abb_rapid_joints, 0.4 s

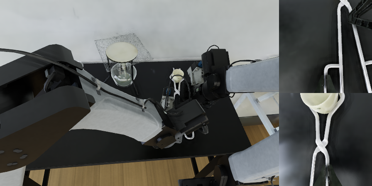R joints -1 85 33 -13 -16 12, 292 -213 22, 40 26 -88, -10 -94 -33, 6. L joints -72 115 65 -16 -27 -52, 202 -133 21, 54 -21 -81, -26 -96 8, 6. Camera -79 1 569, 60 -10 -80, -10 -99 5
T_ROB_R: MoveAbsJ [-1.5,85.3,32.5,-13.0,-16.0,11.7], vmax, fine, tool0;
T_ROB_R: g_MoveTo 5.6;
T_ROB_L: MoveAbsJ [-72.1,114.7,64.9,-15.9,-26.6,-52.5], vmax, fine, tool0;
T_ROB_L: g_MoveTo 5.5;

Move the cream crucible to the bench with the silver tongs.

T_ROB_R: MoveAbsJ [-6.0,90.1,36.9,-19.9,-23.1,-4.8], vmax, fine, tool0;
T_ROB_R: g_MoveTo 0.0;
T_ROB_L: MoveAbsJ [-66.1,108.7,55.2,-7.5,-17.1,-35.9], vmax, fine, tool0;
T_ROB_L: g_MoveTo 0.0;
